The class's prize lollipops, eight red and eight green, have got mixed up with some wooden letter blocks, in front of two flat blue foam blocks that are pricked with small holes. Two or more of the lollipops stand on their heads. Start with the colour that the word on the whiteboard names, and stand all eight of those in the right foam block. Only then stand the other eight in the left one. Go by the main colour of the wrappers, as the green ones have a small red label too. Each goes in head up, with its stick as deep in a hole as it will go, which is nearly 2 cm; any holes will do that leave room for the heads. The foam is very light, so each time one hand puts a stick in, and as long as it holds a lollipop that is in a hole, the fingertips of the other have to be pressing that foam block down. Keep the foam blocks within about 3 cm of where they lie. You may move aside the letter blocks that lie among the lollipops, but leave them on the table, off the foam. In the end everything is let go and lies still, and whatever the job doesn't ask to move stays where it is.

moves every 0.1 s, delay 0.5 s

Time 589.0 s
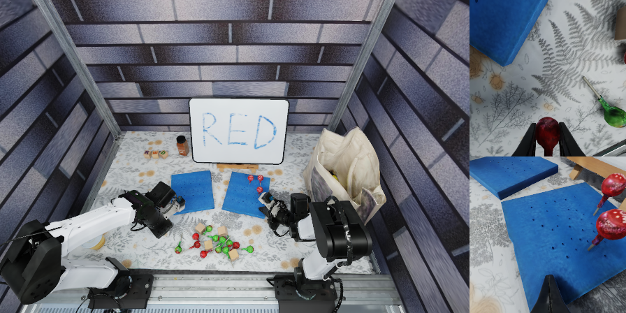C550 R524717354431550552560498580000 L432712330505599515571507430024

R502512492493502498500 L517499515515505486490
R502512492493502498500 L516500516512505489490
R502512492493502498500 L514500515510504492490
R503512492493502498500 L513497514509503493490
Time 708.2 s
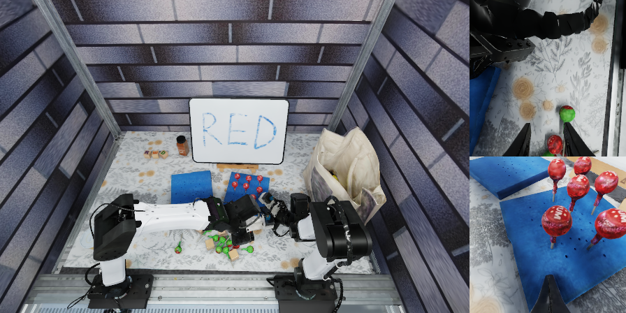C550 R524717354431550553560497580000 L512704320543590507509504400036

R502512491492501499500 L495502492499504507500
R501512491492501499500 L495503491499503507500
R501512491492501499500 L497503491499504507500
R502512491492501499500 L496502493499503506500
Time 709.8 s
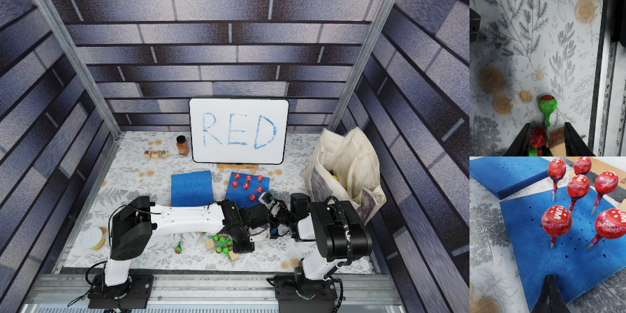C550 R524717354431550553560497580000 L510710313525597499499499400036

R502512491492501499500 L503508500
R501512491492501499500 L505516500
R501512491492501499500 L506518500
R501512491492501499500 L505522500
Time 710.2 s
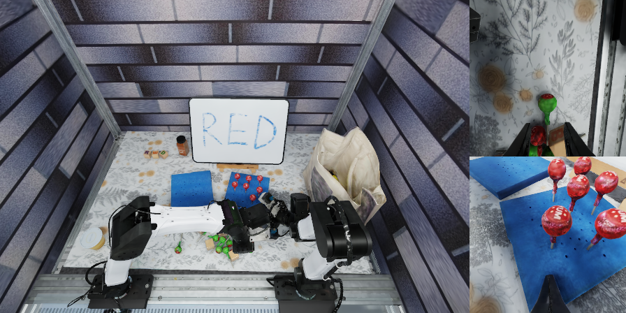C550 R524717354431550553560497580000 L510710313525597499499500400036

R501512491492501499500 L503521500
R502512491492501499500 L502520500
R502512491492501499500 L501519500
R501512491492501499500 L501519499
R501512491492501499500 L500517499
R501512491492501499500 L500517499
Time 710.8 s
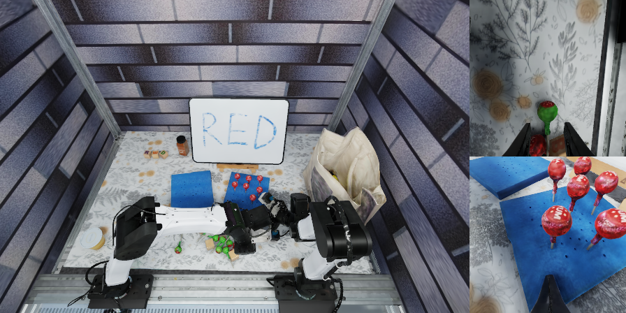C550 R524717354431550553560497580000 L512713313525597499498500400036

R501512491492501499500 L500517499
R502512491492501499500 L499515499
R502512491492501499500 L498513499
R501512491492501499500 L497511499
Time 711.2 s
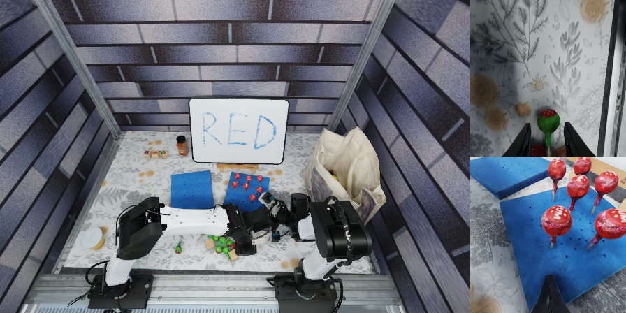C550 R524717354431550553560497580000 L512716313525597500498500400036

R501512491492501499500 L497510499
R502512491492501499500 L497509499
R502512491492501499500 L498505500
R501512491492501499500
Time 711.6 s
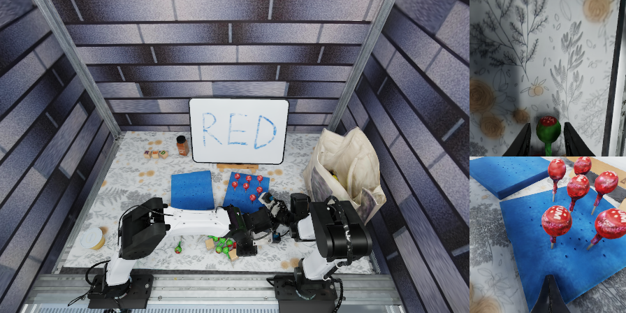C550 R524717354431550553560497580000 L513718313526597500498500400036

R501512491492501499500 L500500501500499500465
R501512491492501499500 L500500500500499500465
R502512491492501499500 L499500500500499500476
R502512491492501499500 L499500500500499500476
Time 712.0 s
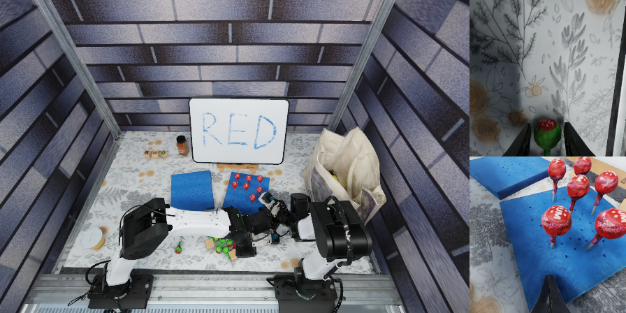C550 R524717354431550553560497580000 L512721313525597499498500400036

R502512491492501499500 L499499500500499500476
R501512491492501499500
R501512491492501499500
R501512491492501499500
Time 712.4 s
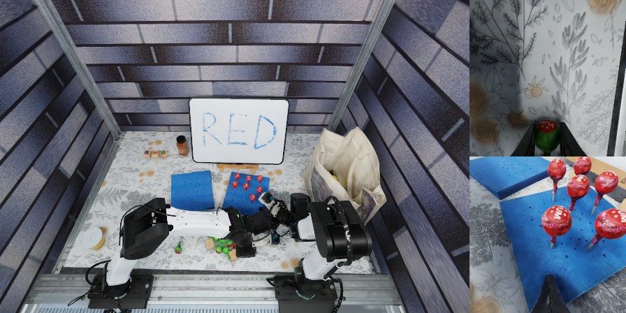C550 R524717354431550553560497580000 L513721313525597499498500400026

R502512491492501499500
R501512491492501499500
R501512491492501499500
R501512491492501499500
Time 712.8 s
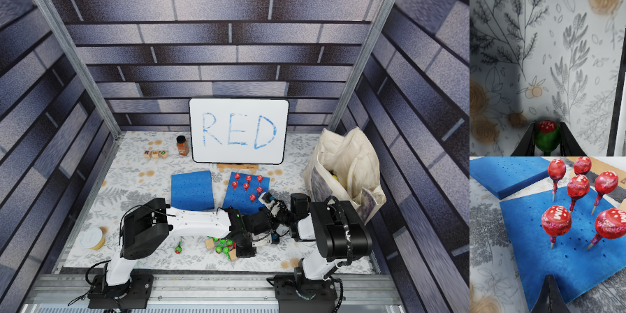C550 R524717354431550553560497580000 L513721313525597499499500400026

R502512491492501499500
R502512491492501499500
R501512491492501499500
R501512491492501499500
R501512491492501499500
R502512491492501499500
R502512491492501499500 L500492500
R501512491492501499500 L500485500
R501512491492501499500 L494467499
R502512491492501499500 L490448498500499499490
R502512491492501499500 L477435496501497495490
R501512491492501499500 L467430494502495492490
R501512491492501499500 L458447492502494492490
R502512491492501499500 L455468493501494495490
R501512491492501499500 L458483494500494497490
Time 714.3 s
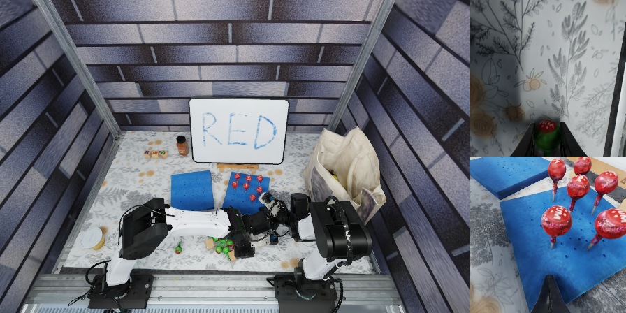C550 R524717354431550553560497580000 L510720312522598499499499400026

R501512491492501499500 L473490498500495498490
R502512491492501499500 L475493500500495496490
R502512491492501499500 L474497501501494494490
R501512491492501499500 L466502499501493494490
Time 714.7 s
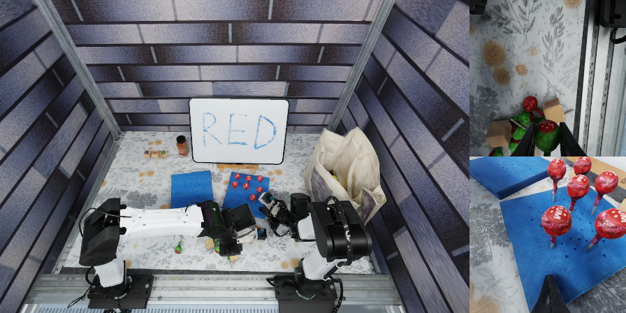C550 R524717354431550553560497580000 L498701309528596501503500400026

R501512491492501499500 L479496501502494493490
R501512491492501499500 L486500503502495491490
R502512491492501499500 L486507504502495491490
R502512491492501499500 L479516502502495492490
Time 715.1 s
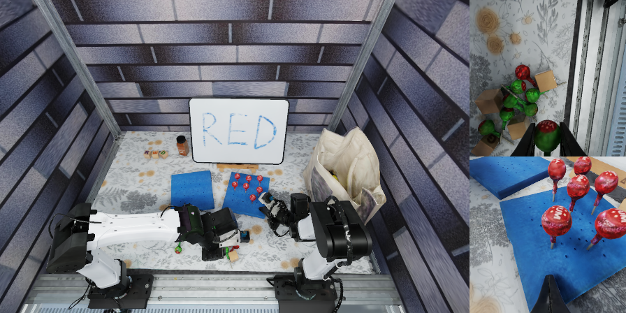C550 R524717354431550553560497580000 L486701305527596501506499400026

R501512491492501499500 L488508504502495492490
R501512491492501499500 L499508506503496491490
R502512491492501499500 L506508508503497491490
R501512491492501499500 L505512508503497493490
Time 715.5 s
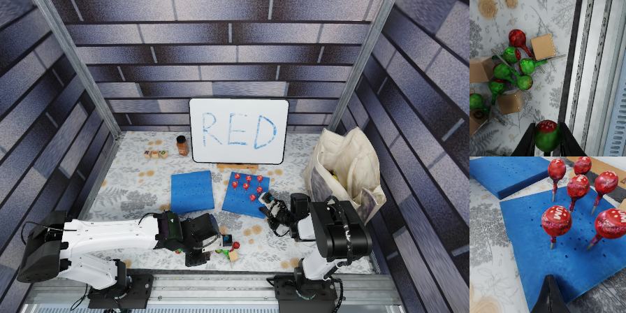C550 R524717354431550553560497580000 L474704303529596502511499401026

R502512491492501499500 L506508508502497493490
R502512491492501499500 L511504509503498492490
R501512491492501499500 L513502509503498493490
R501512491492501499500 L514502509503499493490
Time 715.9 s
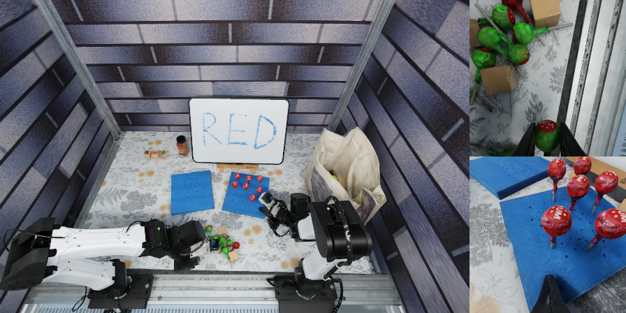C550 R524717354431550553560497580000 L465711301530595503514498401026

R501512491492501499500 L514502509502499494490
R502512491492501499500 L512504508501499495490
R501512491492501499500 L511502508501499496490
R501512491492501499500 L510501507502499496490
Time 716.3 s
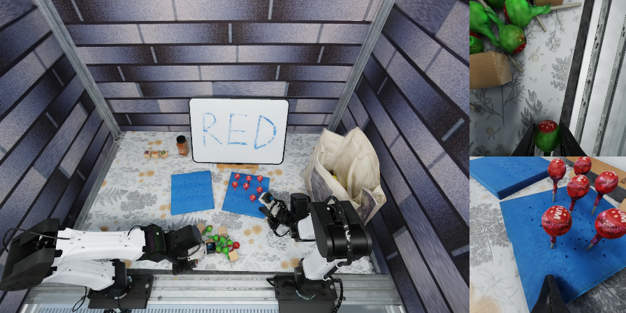C550 R524717354431550553560497580000 L463717301531595503515498401026

R502512491492501499500 L510501507502499496490
R501512491492501499500 L509500506501499496490
R501512491492501499500 L509498506501499497490
R501512491492501499500 L509497506501499497490
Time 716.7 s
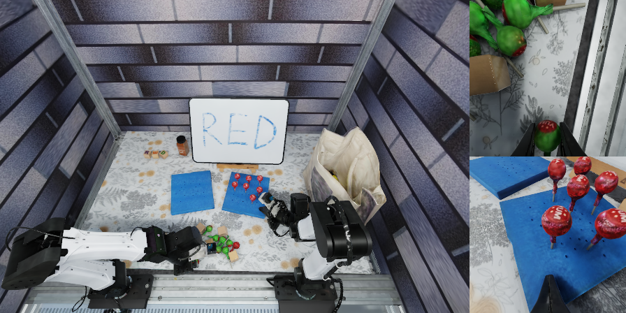C550 R524717354431550553560497580000 L463720301532594504516499401026

R502512491492501499500 L509497506501499497490
R502512491492501499500 L509497506501499497514
R501512491492501499500 L508497506501499497511
R501512491492501499500 L507497506501499498509
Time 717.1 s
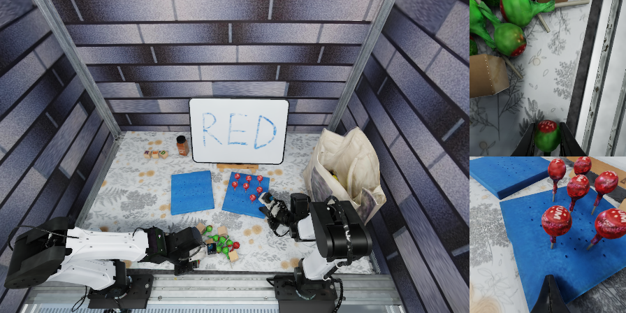C550 R524717354431550553560497580000 L464721302533594504516499401026

R501512491492501499500 L506496505
R502512491492501499500 L506495503
R502512491492501499500 L506495502
R501512491492501499500 L505496502
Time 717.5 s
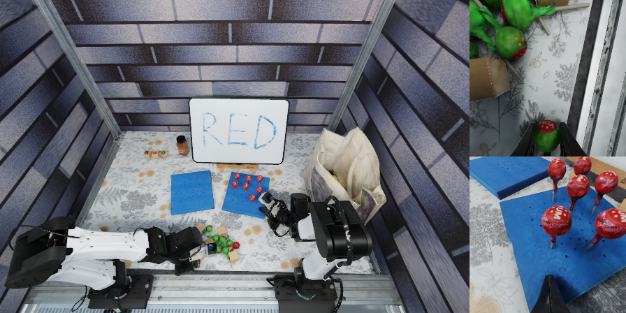C550 R524717354431550553560497580000 L464721302534594505516499401031

R501512491492501499500 L503498501
R501512491492501499500
R501512491492501499500
R502512491492501499500
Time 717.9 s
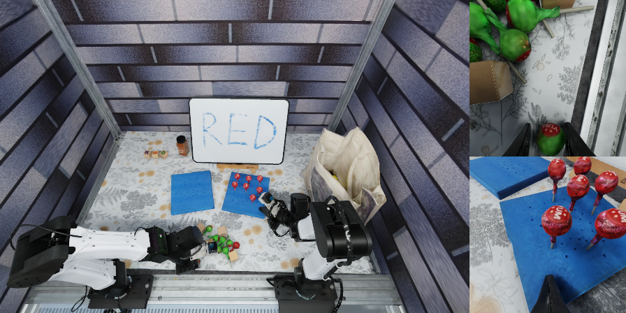C550 R524717354431550553560497580000 L465721303534594505517499401036

R502512491492501499500
R501512491492501499500
R501512491492501499500
R501512491492501499500
R501512491492501499500
R502512491492501499500
R502512491492501499500
R501512491492501499500
R501505492493501499500
R501498493494501499500
R502482498496502499500
R502466503499501501500
R506453516502505502500
R510440531506508504500
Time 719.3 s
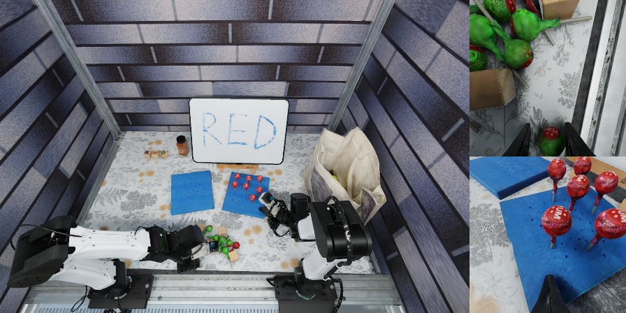C550 R524717354431550553560497580000 L466720303535593506517500401036

R518437544507514505500
R523439549506518505500
R525443549505521505500
R524443548506522505500
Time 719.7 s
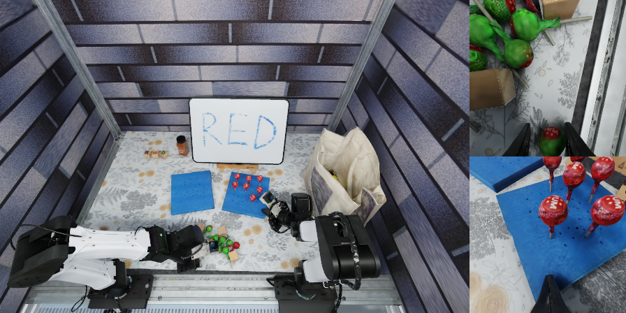C550 R527716352437558552564500577000 L466720303535593506517500401036

R523445547507523505500
R520447544508522505500
R514454537509517505500
R510456533509516505500
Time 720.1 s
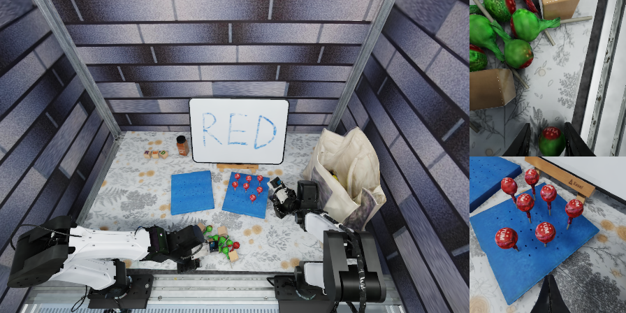C550 R536705361449561561577500564000 L466720303535593506517500401036

R506457531510514505500
R504455532512513505500
R499455530513509505500
R499454531513511505500
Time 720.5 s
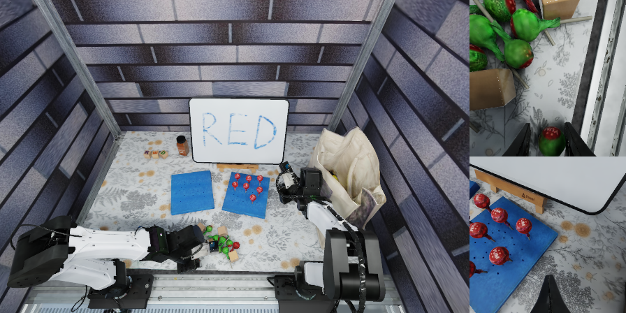C550 R545698371467564570591500543000 L466720303535593506517500401036

R500451532513515505500
R498452531513514505500
R496454528514511505500
R494459524514506505500
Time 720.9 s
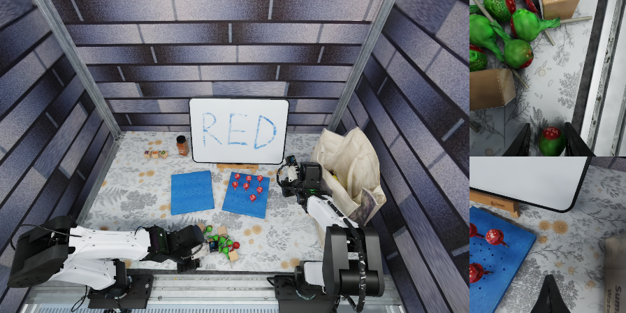C550 R551696375482567572597499525000 L466720303535593506517500401036

R491462521514502506500
R488461521514499506500
R486460522515497506500
R484459523516496506500
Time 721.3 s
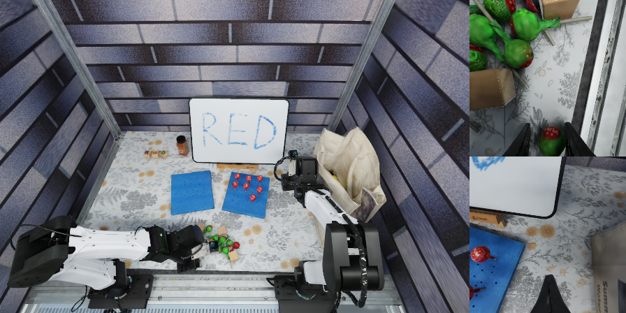C550 R554693378495568573599497510000 L466720303535593506517500401036

R484459523516495507500
R486462521515496506500
R490470517513496505500
R492479511510497503500
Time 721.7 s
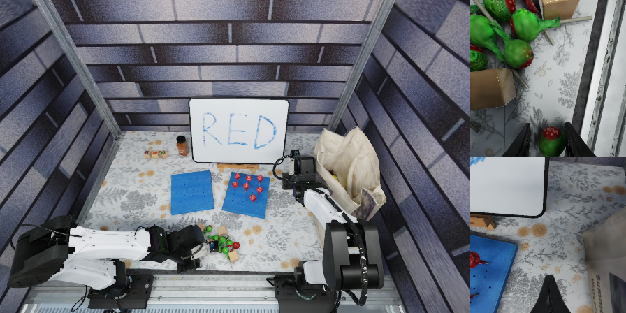C550 R556694378501570572600496502000 L466720303535593506517500401036

R495485507507498502500
R497489504505499501500
R499494501
R500498500
